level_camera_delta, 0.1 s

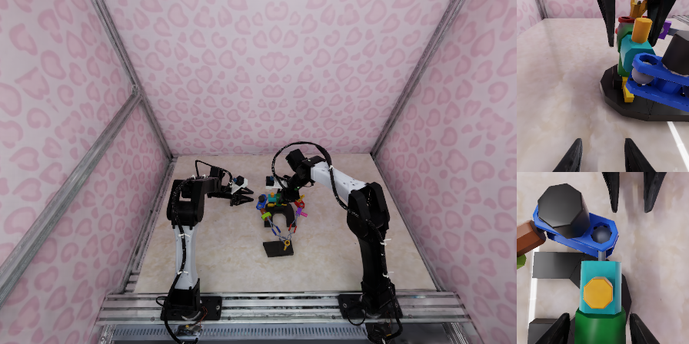R 85 776 530, -49 87 1, 0 -1 100, 50. L -45 821 566, 96 29 1, 1 0 -100, 37. Camera 872, -1 75 66, 100 1 0

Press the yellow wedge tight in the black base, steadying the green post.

R499499501500501501501 L500500500500500500501
